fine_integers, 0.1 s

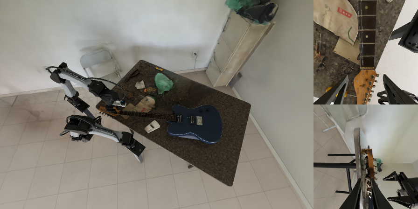R 7 30 22, 94 33 -10, 11 -1 99, 22. L 131 -78 107, 13 -29 -95, -90 -44 1, 75. Camera -112 -614 988, 43 30 -85, 58 -82 1
721,3009,2206,11424,15216,14209,2217,13133,-7785,10709,24952,-15433,3986,7529

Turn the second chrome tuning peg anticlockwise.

903,3246,2346,10526,15344,14088,2203,13347,-8319,10903,24981,-15390,4232,7522
